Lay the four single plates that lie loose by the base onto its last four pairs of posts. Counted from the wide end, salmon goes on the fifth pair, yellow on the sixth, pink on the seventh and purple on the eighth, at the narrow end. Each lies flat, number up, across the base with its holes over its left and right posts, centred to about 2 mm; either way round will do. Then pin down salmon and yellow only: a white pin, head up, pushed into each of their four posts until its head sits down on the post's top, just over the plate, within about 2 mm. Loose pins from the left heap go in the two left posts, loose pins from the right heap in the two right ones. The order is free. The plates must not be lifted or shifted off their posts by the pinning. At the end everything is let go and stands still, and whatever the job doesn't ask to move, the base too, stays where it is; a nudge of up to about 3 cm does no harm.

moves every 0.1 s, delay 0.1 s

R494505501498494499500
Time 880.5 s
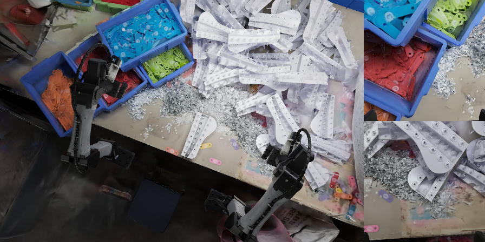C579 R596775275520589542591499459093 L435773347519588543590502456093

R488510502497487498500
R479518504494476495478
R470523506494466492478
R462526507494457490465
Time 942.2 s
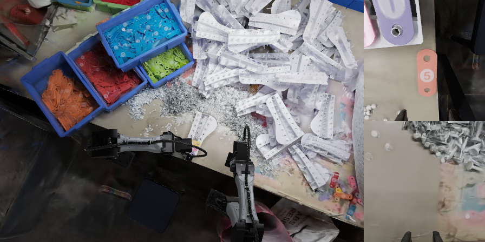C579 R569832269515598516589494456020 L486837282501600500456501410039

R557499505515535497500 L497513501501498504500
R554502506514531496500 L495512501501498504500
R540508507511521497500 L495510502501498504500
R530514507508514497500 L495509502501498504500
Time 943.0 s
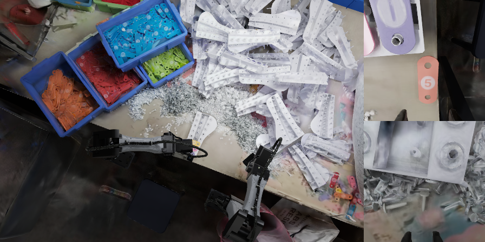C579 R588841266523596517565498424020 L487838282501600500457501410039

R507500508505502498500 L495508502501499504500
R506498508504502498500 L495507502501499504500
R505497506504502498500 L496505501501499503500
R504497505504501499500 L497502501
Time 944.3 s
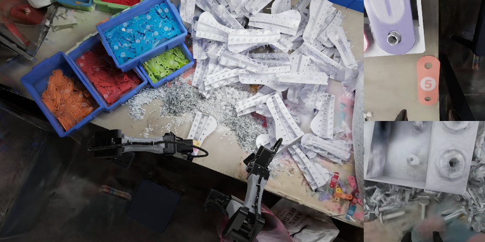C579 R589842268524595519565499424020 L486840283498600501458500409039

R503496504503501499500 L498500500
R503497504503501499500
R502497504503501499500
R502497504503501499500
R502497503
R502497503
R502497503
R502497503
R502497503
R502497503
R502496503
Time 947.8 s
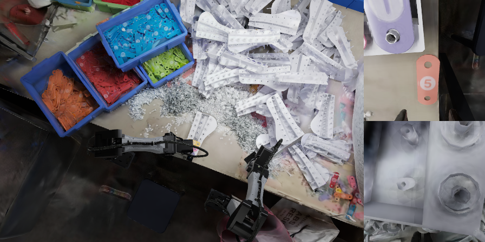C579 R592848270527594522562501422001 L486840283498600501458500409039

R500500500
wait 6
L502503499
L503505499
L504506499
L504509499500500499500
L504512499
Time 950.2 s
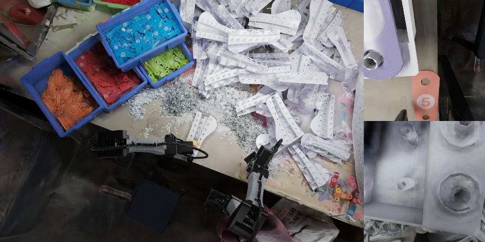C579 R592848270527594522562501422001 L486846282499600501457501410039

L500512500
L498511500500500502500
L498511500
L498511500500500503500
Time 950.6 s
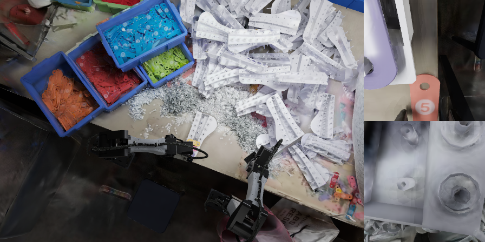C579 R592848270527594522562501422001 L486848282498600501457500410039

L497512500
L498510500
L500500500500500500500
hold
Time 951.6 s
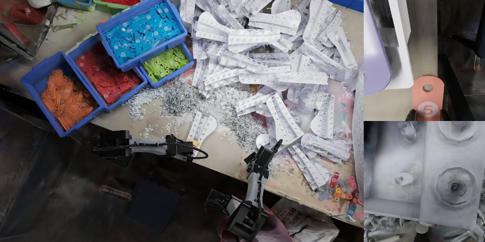C579 R591846269526594521563500422001 L486849282497600501457500410023

R473467511501480500499 L501499500500500500492
R459477513500473501499 L501499500500500499492
R450489515499473501499 L503489500
R448494516500476501499 L505478500500500497490
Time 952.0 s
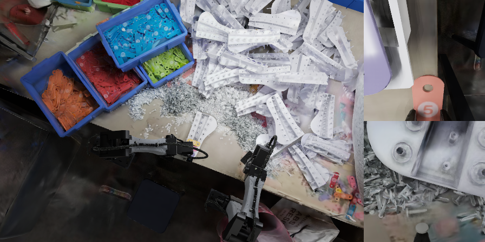C579 R582839273521594528579500439001 L486849282497600501457500410023

R459500514501484500499 L501466501500499499490
R470505511502492500499 L499456502499498500490
R484510505 L510453509499497500490
R493514502500502500499 L519455516498496501490
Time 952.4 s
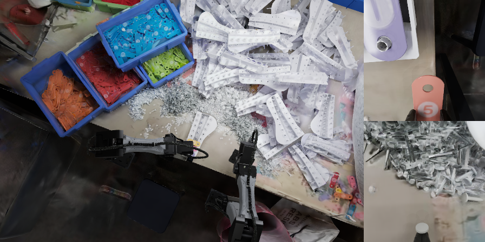C579 R569840276515594531588501453001 L487838282498600501457501410023

R498512502 L537468530498496501490
R500508503 L547483540498496502490
R500503504 L551501541497498503490
R501500504 L552508538497500502490
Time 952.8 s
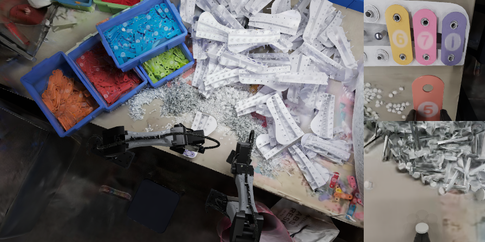C579 R568844275515595529588501452001 L503829293501600502464502407023

R501498505 L539512524497501501490
R501498504 L528516513498502500490
R501499503 L513518503497502501490
R501499503 L509518500497502501490
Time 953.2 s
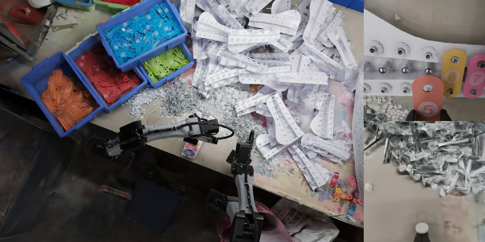C579 R569844275515594530588502452001 L513833299500600501464501407023

R501499502 L510515499
R501499502 L510513499
R501499502 L509509500
R501499502 L508508500
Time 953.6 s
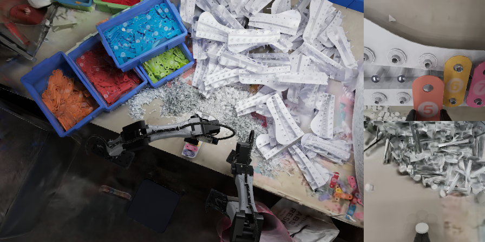C579 R569844275515594530588502452001 L514835299499600500464500407023

R501499502 L506507500
R501499502 L506507499
R501499502 L505507500
L505507500
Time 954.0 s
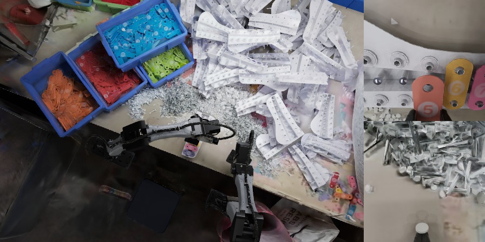C579 R569844276516594530587501451001 L514835299499600500464500407023

L505507500
L505507499
L505507500
L505507500
L505507500
L505507499
L505507499
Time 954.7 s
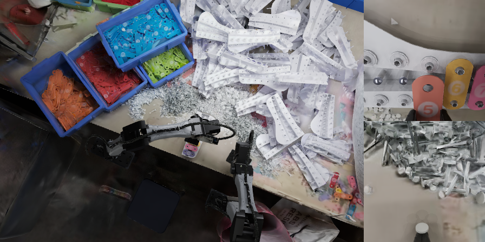C579 R569844276516594530587501451001 L514836299499600500464500407023

L505506499
L504504500
L504503500
L504503500
L504504500
L504504500
L504503500
L504503500
L504503500
L504503500
L504503500
L504503500
L504503500
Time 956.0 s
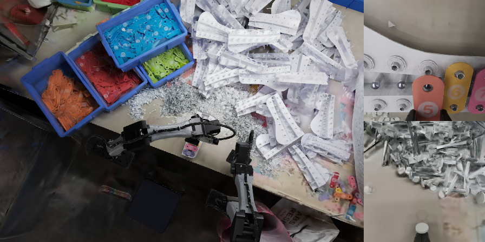C579 R569844276516594530587501451001 L514837298499600499463499407023

L504501501
L503499501
L502498501
L502499501
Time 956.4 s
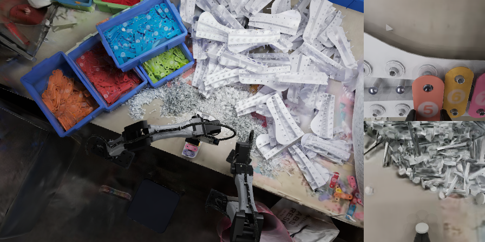C579 R569844276516594531587501451001 L515838298499600499463498407023

L502499501
R500501500 L502499501
R500503501 L501499501
R500505501 L501499501
R500506500 L501499501
R500506499
R500507498
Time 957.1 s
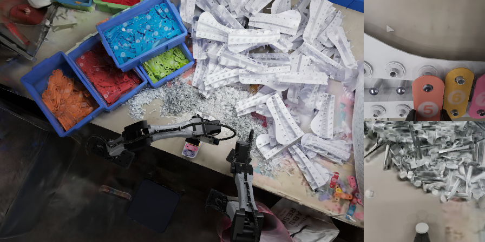C579 R569845277516594531587501451001 L515838298499600499463498407023

R499509496 L501499501
R499511495
R499513492
R499514488496500501499 L501499501
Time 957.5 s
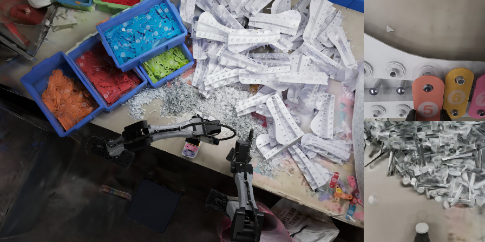C579 R569845278517593533587502451001 L515838298499600499463498407023

R499514487496500501499 L501499501
R498513487496500501499
R498514487496500501499
R498514486495500501499
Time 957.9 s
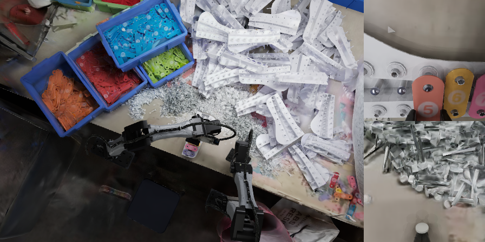C579 R569847277516594531587501451001 L515837298500600499463499407023

R498512488496500501499
R499510489496500501499
R499509490497500501499
R499509489497500501499
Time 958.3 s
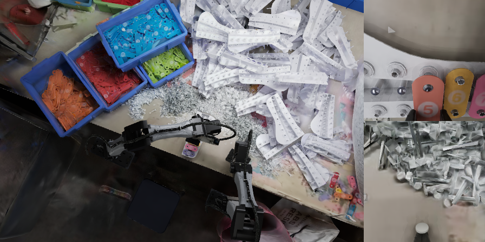C579 R569848277516594531587501451001 L515837298500600499463499407023

R499509489497500501499
R499509489497500501499
R498509489497500501499
R498509489496500501499
R500500500500500500499
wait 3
L499501500
L499502500
L499503500
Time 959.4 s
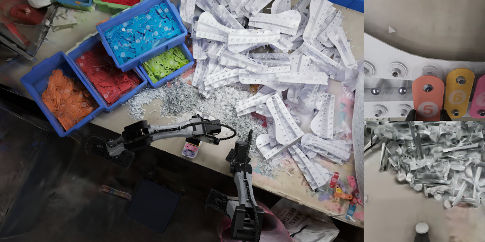C579 R569848277516594531587501451001 L516837299500600499463499407023

L498505499
L497506499
L496507499
L495507498
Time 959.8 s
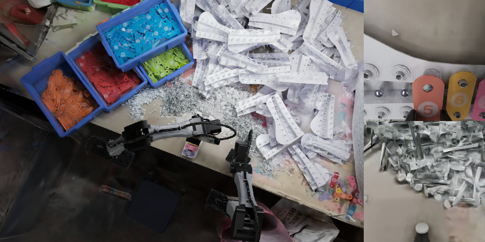C579 R569848277516594531587501451001 L517837299501600499463500407023

L494507498
L494506498
L493506498
L493506498500500503490
L493506498500500503490
L493506498500500503490
L493506498
L493506498
L494505498
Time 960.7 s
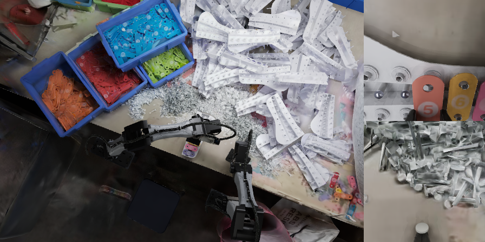C579 R569848277516594531587501451001 L516838299501600499463499407023

L495504498
L495504498
L495504498
L495504498
L495504498
L496503499
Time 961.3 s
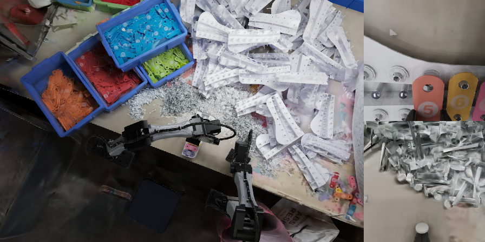C579 R569848277516594531587501451001 L516839299500600499463499407023

L498501499
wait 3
L501500501
L502500501
L502501501
L502501501
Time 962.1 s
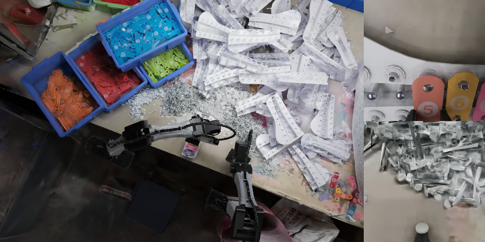C579 R569848277516594531587501451001 L515840298499600498463498407023

L502501501
L501501501
L500502501
L500504501500500501490
L500504500
L500504498
L500504498
L500505498500501501490
L500505498
L500506498
L500507498
L499508497500501502490
L499510497
L499511497500501503490
L498512497500501503490
L500500500500500500490
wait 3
L500501500
L500502500
L500503500
L499503499
L499504499500500501490
L500504498
L500504497
L500505496500501501490
L500505496
L500506496
L499507496500501502490
L499508495
L499510495499501503490
L498511495499501503490
L498513495499501504490
L498514495499501504490
L498514495499501504490
L500500500500500500490
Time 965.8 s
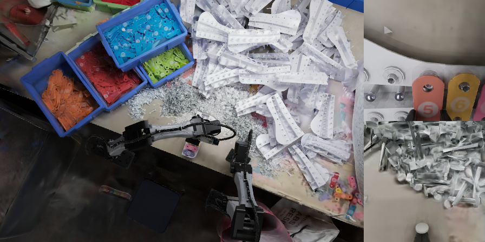C579 R569848277516594531587501451001 L515840298499600499463498407023

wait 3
L500493500
L500486500
L501483503500499500490
L502481507500497499490
L502484506500497499490
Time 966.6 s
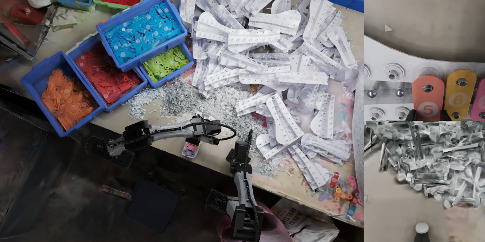C579 R569848277516594531587501451001 L515837298498600499463498407023

L501489505500497499490
L501494503
L502498502
L502501501
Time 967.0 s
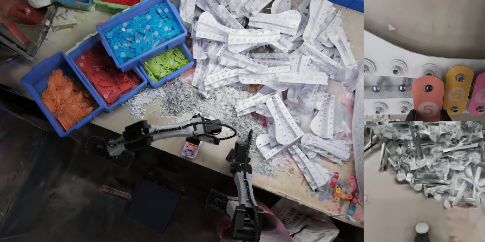C579 R569848277516594531587501451001 L515837299498600498464498407023

L502501501500499499490
L502502499
L503503498
L503504497
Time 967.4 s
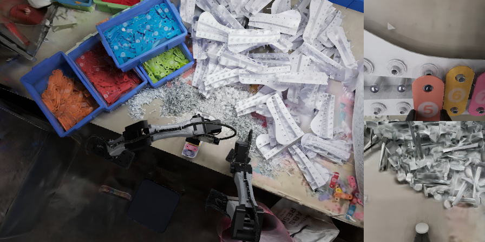C579 R569848277516594531587501451001 L515837299498600498464498407023

L502505497500500499490
L502503498
L502502498
L503500498
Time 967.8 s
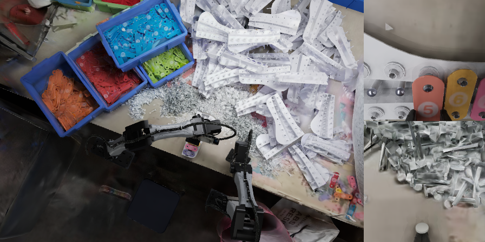C579 R569848277516594531587501451001 L515839299498600498464498407023

L503500498
L502500498
L502500498
L502500498
L502500498
L502500498
L501500498
L501500498
hold
L501499499
L501499499
hold
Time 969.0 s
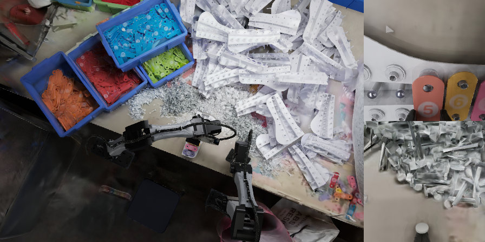C579 R569848277516594531587501451001 L515839298498600499464498407023

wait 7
L500500500
L500501500
L500502500
L500503500500500501490
L500503500
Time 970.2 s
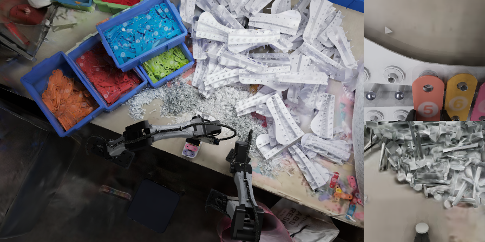C579 R569848277516594531587501451001 L515839298498600499464498407023

L500504500
L500504499
L500503499
L500503498500501502490
L500503498
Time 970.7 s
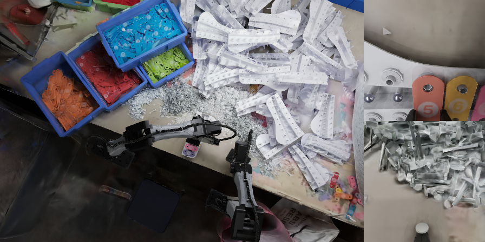C579 R569848277516594531587501451001 L515840298498600498464498407023

L500503499
L501502499
L500503499
L500505499
L500506499500501502490
L499508499
L498509499499501503490
L498510499499501504490
L500500500500500500490
hold
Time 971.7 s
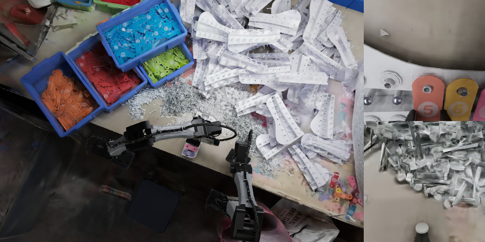C579 R569848277516594531587501451001 L515840298497600498464498407023

hold
hold
R500500500500500500518 L499499500500500500514
R500499500500500500518 L499498500500500500509
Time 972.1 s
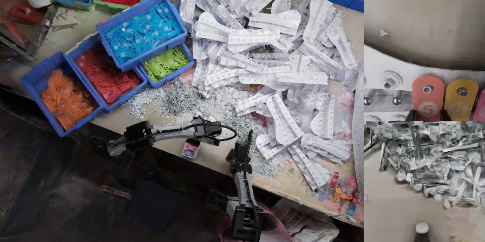C579 R569848277517594531587500451005 L515840298497600499464498407025

R500489503502500500513 L500486500500500499506
R500479506503500500500 L500475499500500498500
R501467503498491498500 L497464504501503498500
R504457502494482495500 L494454508503505498500
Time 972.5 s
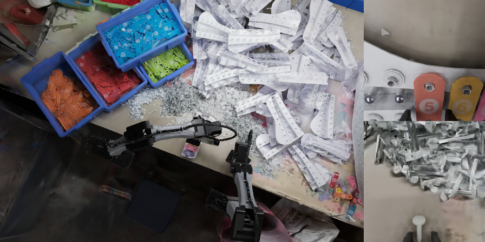C579 R569846275516595528588499452017 L515839298496600499464497407032

R506464502489472492500 L483457524505508498493
R507477497484465491500 L472464538507511500493
R507490494480458492500 L458479554507513503491
R509494494478454492500 L447493563507514506494
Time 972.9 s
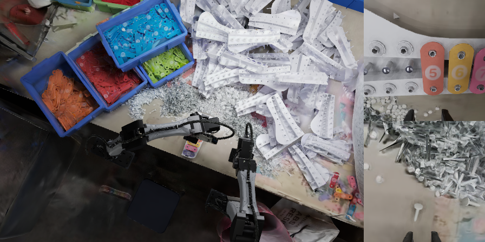C579 R570837275515597519597489480017 L510831305498600502458501409023

R511491499481452494500 L444498565507515507500
R512487502484451496500 L448495564506516505500
R514486503486452499500 L454491565506517503500
R513487503486453500500 L455490566506517502500
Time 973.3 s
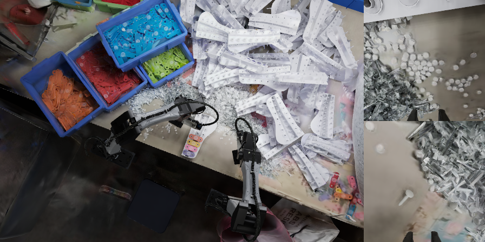C579 R574835275513599505596486526017 L491834325488599505450498413020

R513490503487455502500 L458495562506516502500
R512492503488456503500 L461500557505515503500
R513494505492461504500 L473505542504513502500
R513496508494465504500 L484509530503511501500
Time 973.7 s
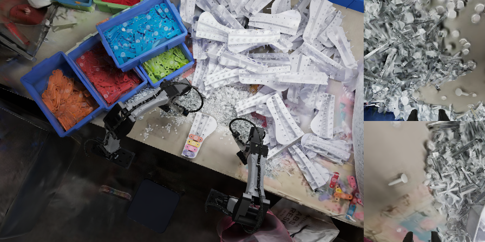C579 R579834275510599496578494562017 L479835343486599509443499418020

R513504508497473503500 L492513517502509501500
R513512507498481503500 L496515511501506501500
R509516505500488502500 L496514509500504502500
R506517506501492502500 L495511508
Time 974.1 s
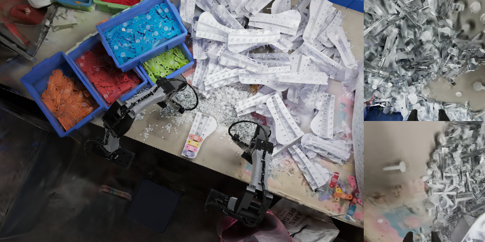C579 R583837275508599493564500576017 L478839345487599511438500422020

R503514504501495501500 L495506507
R502511504501497501500 L495503505
R501507503 L495501505
R501504503 L494501504
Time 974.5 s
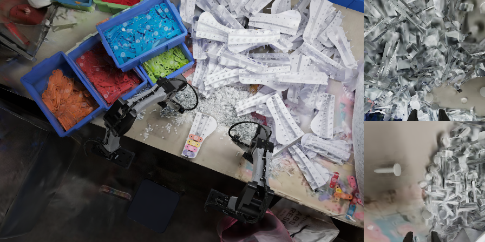C579 R584840275508599493562501579017 L478841346487599511437500422020

R501503502 L494501504
R501503502 L494501504
R501503502 L494501504
R500503502 L494501504
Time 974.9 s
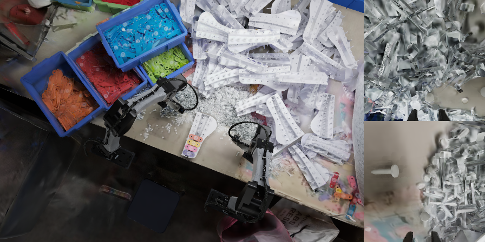C579 R584840276508599493561500579017 L478841346487599511437500422020

R500502501 L494501504
R500502501 L495501503
R500502501 L497501501
R500502501
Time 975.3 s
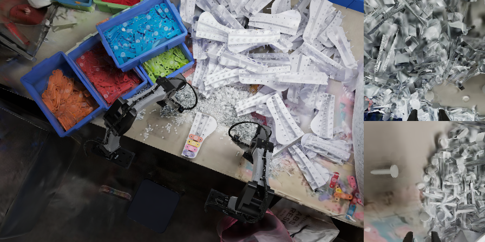C579 R584840276508599493561500579017 L477841347486598511437499423020

R500502501
R500502501
R500502501
hold
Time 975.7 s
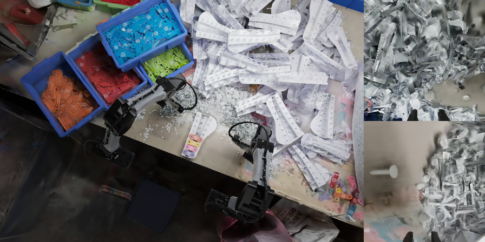C579 R584841276508599494561500579017 L477841347486598511437499423020

hold
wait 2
R501503501 L499502500
R501506501 L499505502501500499500
R501506502501500500500 L500506502
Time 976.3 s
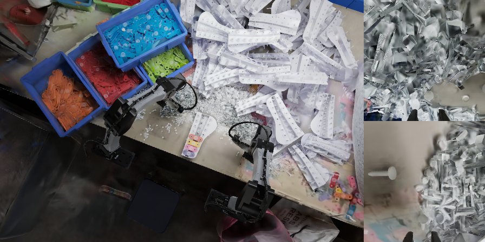C579 R584842276507600494561500579017 L476841347486598511437499423020

R502506501 L499508502
R502506502 L500508504501499499500
R502505502 L500507504
R501506502 L500508504
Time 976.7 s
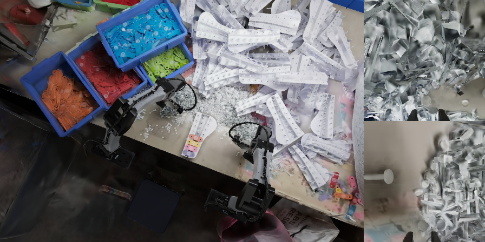C579 R585844276507600494561500579017 L476844347485598510437498423020

R501507502 L501509503
R501505501 L501508503
R501505501 L501507503
R501504501 L500506503
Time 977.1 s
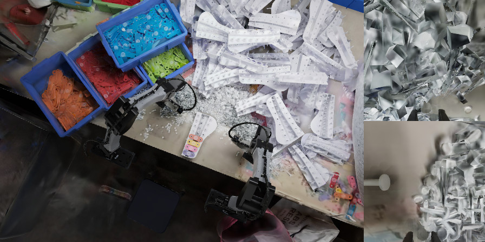C579 R585846276507600494561500579017 L475846347485598510437498423020

R500504500500501500500 L500505503
R500504499 L499505502
L500504502
L501503502
